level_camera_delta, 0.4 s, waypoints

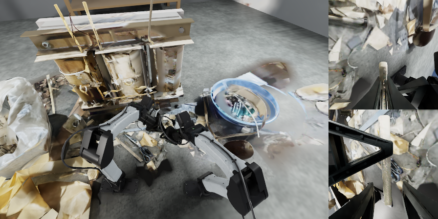R -3 674 344, -67 71 19, 71 70 -11, 40. L -10 679 398, 68 72 -10, 72 -69 -7, 8. Camera 829, -1 78 63, 100 1 0

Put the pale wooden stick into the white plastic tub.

R542458488499500499499 L483490499500501499492
